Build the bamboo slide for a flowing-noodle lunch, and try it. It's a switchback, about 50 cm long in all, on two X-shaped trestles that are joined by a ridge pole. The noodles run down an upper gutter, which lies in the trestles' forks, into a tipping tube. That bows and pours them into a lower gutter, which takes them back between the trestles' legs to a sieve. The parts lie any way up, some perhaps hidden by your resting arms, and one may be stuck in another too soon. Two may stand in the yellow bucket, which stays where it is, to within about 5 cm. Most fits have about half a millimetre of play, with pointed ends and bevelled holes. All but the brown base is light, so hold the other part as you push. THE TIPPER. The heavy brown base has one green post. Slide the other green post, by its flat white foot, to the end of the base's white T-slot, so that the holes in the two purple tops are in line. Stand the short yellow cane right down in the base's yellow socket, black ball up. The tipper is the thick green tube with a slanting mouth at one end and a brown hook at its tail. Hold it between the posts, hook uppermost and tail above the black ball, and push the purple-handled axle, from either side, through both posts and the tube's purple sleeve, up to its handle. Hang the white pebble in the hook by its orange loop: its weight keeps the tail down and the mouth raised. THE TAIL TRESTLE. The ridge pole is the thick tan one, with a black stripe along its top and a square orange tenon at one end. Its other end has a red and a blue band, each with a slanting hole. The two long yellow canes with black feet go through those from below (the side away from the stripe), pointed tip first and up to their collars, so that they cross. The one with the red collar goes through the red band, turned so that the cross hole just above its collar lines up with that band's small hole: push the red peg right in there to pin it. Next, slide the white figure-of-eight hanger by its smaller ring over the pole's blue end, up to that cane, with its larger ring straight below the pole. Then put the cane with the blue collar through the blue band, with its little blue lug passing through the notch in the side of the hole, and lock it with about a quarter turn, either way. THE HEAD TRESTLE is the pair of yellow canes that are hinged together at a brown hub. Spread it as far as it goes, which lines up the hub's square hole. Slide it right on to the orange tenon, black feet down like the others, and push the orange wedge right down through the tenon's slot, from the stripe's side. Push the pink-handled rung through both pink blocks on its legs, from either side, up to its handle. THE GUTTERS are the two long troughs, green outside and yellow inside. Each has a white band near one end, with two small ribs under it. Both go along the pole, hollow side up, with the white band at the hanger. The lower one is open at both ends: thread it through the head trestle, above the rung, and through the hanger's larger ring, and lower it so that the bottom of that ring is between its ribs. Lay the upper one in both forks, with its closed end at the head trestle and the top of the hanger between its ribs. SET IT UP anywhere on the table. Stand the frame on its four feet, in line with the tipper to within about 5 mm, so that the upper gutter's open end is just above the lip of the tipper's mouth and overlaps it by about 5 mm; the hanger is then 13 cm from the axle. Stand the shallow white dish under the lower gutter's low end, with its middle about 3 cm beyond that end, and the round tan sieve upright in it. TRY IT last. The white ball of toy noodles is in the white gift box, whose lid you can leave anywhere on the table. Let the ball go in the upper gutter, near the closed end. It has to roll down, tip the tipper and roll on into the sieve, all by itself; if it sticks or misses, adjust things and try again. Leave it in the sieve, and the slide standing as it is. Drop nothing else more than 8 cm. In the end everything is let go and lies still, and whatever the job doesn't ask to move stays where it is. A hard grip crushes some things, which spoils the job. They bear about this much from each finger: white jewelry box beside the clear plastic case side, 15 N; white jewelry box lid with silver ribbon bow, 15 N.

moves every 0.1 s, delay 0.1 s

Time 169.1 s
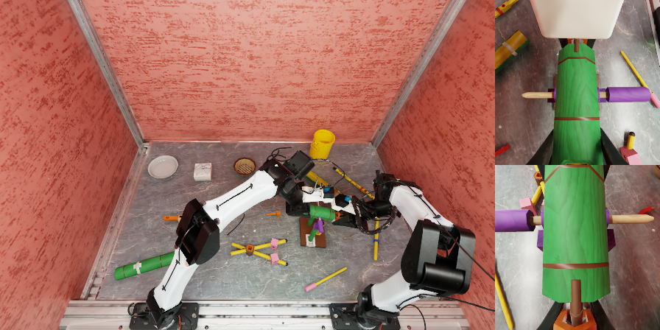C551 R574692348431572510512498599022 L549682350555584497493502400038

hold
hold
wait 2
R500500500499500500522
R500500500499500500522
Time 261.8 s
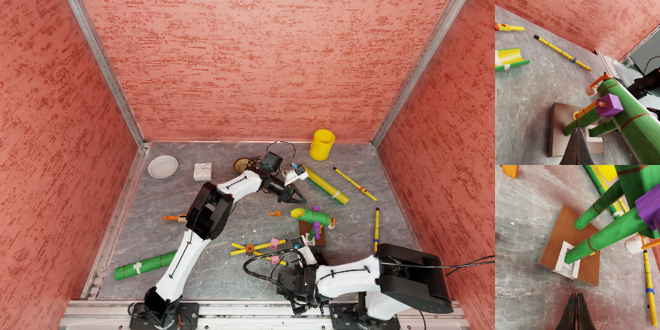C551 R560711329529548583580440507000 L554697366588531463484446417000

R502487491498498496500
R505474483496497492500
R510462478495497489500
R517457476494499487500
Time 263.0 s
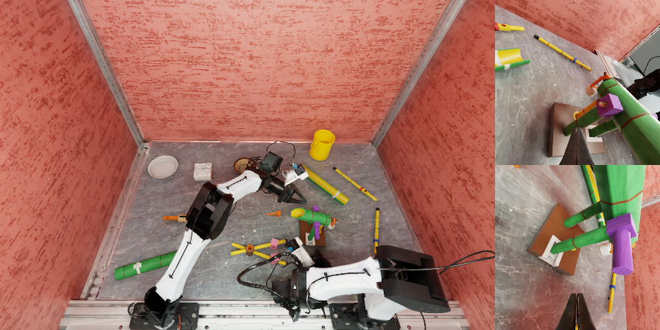C551 R559701325537545581561422516000 L554697366588531463484446417000

R496520509
R498517508
R500516508
R500514507
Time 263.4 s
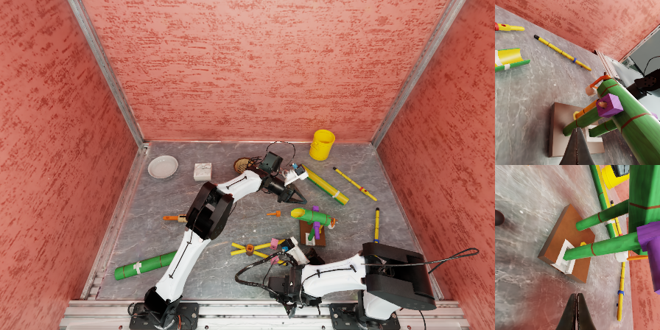C551 R558707328536546581561422517000 L554697366588531463484446417000

R501512506499499498500
R501512506499499497500
R503512505499500497500
R503511505499500497500
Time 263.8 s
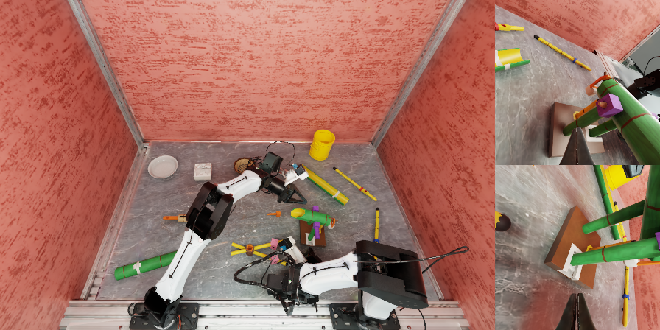C551 R557710329536545582560422517000 L554697366588531463484446417000

R504508503
R504505502
R505504501
R506504501
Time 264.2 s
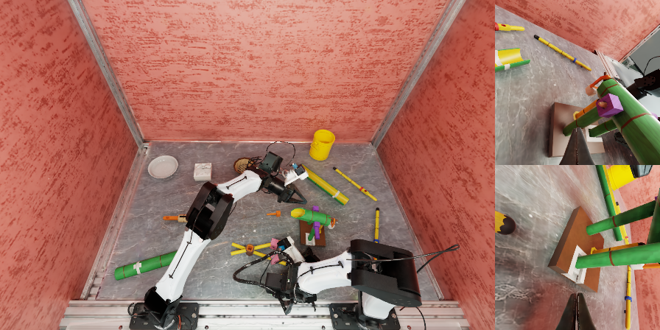C551 R556711330536545582560422517000 L554697366588531463484446417000

R506504501
R506504501
R505503500
R503502500
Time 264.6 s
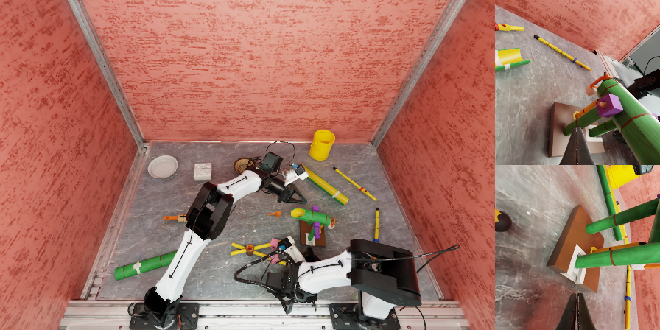C551 R557712331536545581559421517000 L554697366588531463484446417000

hold
hold
hold
hold
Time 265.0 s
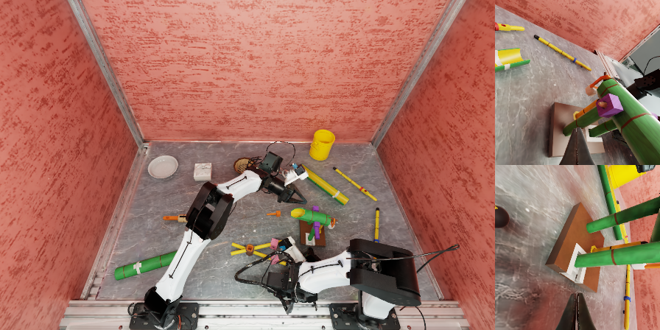C551 R557712331537545581558421518000 L554697366588531463484446417000

R502502505
R503503509
R503503512
R499501509
R496500508
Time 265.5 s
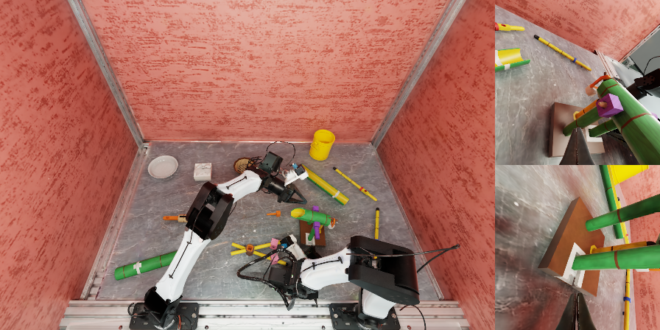C551 R560714333539546580557420518000 L554697366588531463484446417000

R495499509501499503500
R497499510
R497499510
R497498509502499503500
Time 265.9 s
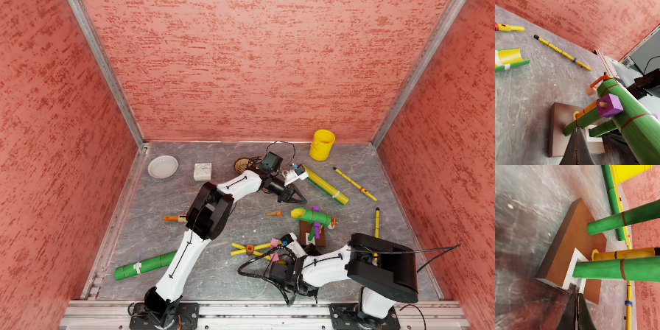C551 R560715335539546580557420518000 L554697366588531463484446417000

R495497507502499503500
R495496505502499503500
R495496505502500503500
R495496505502500504500
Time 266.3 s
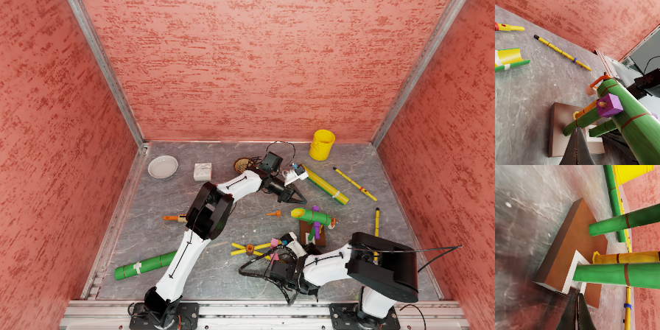C551 R561715336539546580555419520000 L554697366588531463484446417000

R495496505503500505500
R496496505503501505500
R496496505503501505500
R495496505503501505500
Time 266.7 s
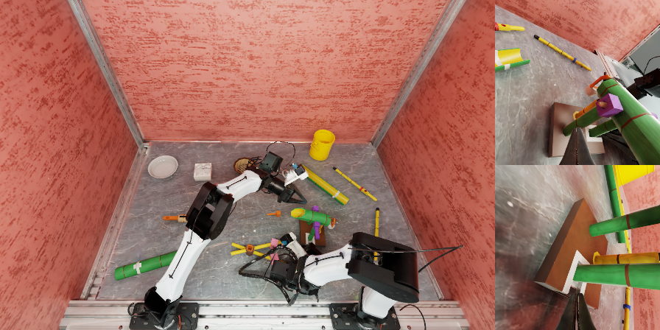C551 R561715336539546580554419521000 L554697366588531463484446417000

R496496505503501505500
R496496507503501505500
R496496510503501505500
R496496512503501506500
R496496513503501506500
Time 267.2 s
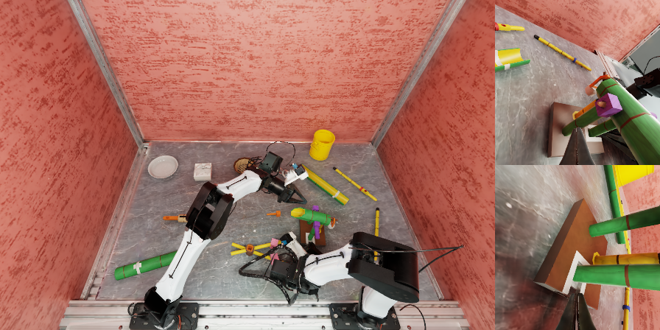C551 R561715337539546580554418521000 L554697366588531463484446417000

R496496510503501506500
R500500500500500500500
R500500500
hold
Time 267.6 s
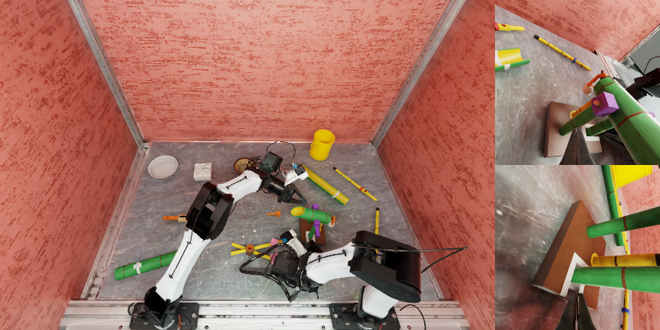C551 R561715338539545580554418520000 L554697366588531463484446417000

hold
R497498492
R494497486
R494496484
R492494485
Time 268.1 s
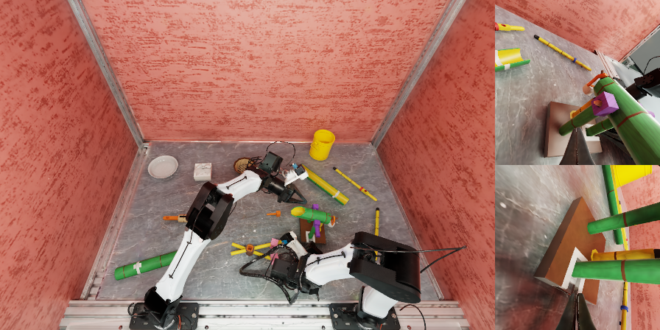C551 R561715336539545581553418521000 L554697366588531463484446417000

R495494487500501503500
R496494488
R497495489
R495495489499502503500
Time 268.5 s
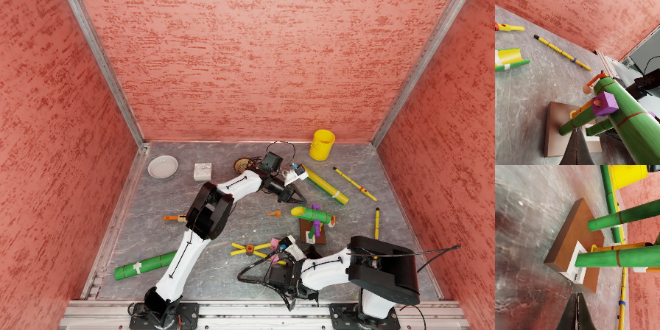C551 R559713333538544581552417520000 L554697366588531463484446417000

R494495489499502503500
R495496489499502502500
R497498491498502502500
R499500494498502501500
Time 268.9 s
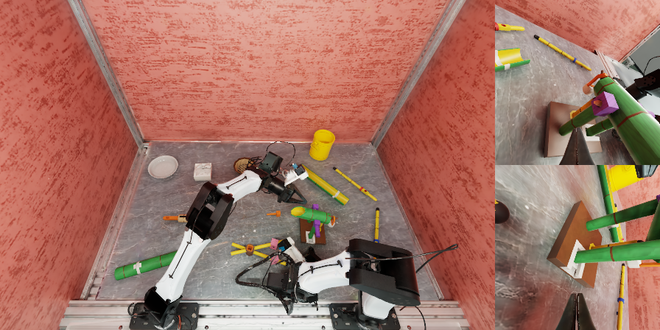C551 R558711331537543582553418519000 L554697366588531463484446417000

R499501495498502502500
R498501496498502502500
R498501496498501502500
R497501496
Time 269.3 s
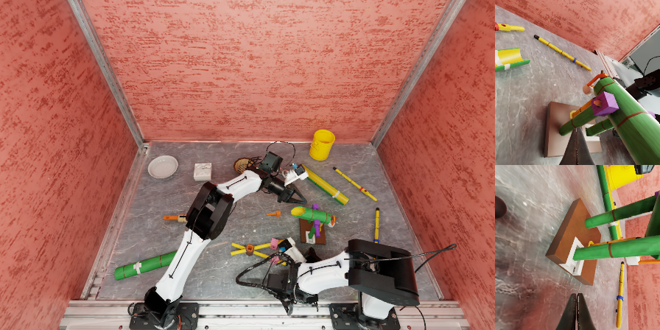C551 R558711330538544582553418519000 L554697366588531463484446417000

R498501497
R498500498
hold
hold
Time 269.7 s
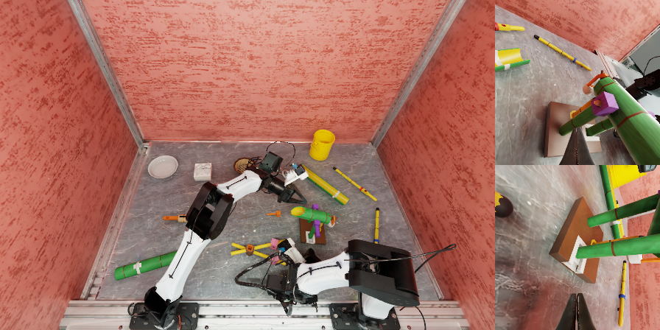C551 R558712329538545581555419520000 L554697366588531463484446417000

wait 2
R500500503501501501500
R500500506501501502500
R501501509502502503500
R500501511502502504500
R501501511502501504500
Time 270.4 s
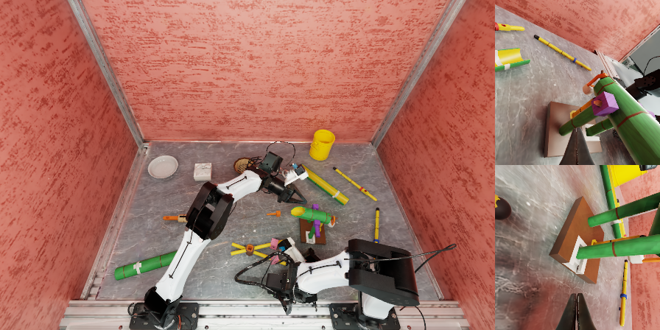C551 R558712330539546580556419519000 L554697366588531463484446417000

R500500508502500503500
R500499506
R500498504
R501497504
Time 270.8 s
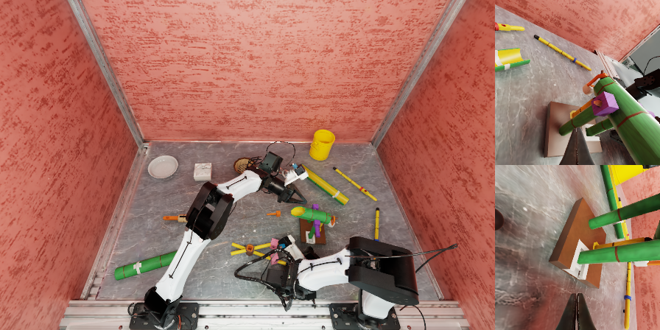C551 R558713331538547580558421518000 L554697366588531463484446417000

R502497503
R502497503
R502497503
R501498503
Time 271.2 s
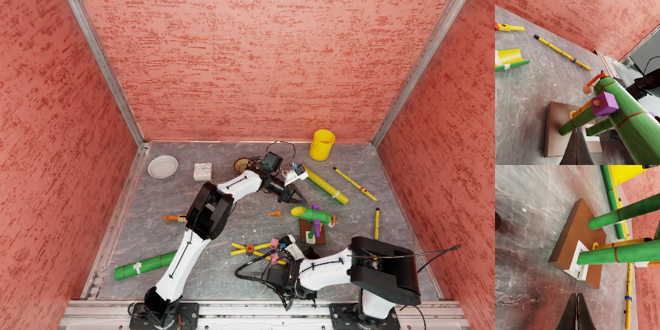C551 R558713332538547580559421518000 L554697366588531463484446417000

R500498502
hold
hold
hold
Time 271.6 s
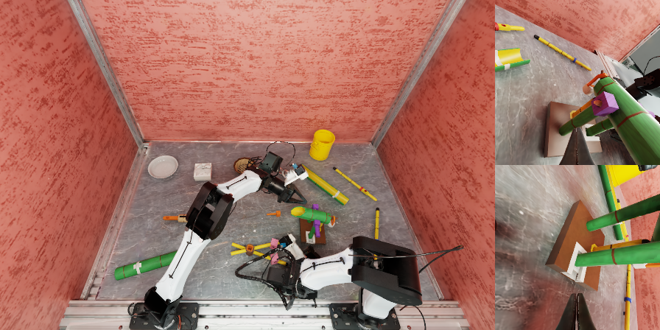C551 R558712332538546580559421518000 L554697366588531463484446417000

hold
hold
R502502505
R503503509
R504504512
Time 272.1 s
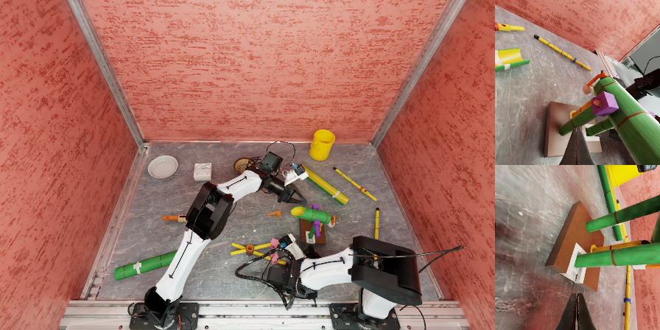C551 R558712333538546580559421517000 L554697366588531463484446417000

R500503509
R498502508
R498502508
R500502509
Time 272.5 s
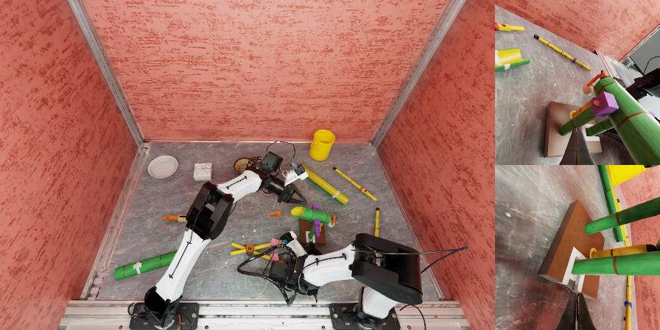C551 R560713336538546580558421517000 L554697366588531463484446417000

R500503510
R499503509
R498502507
R496500504
